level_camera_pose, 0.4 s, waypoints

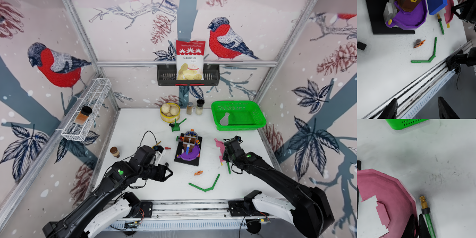R 312 797 398, 12 80 59, 95 7 -30, 6. L -54 695 249, 63 74 21, 76 -55 -35, 50. Camera 901, 0 76 65, 100 -1 0
R578699350512580559595507470006 L487674312563574521576445465050

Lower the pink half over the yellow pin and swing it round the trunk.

R577690343485569571599511510000 L495674307566575510575437480051
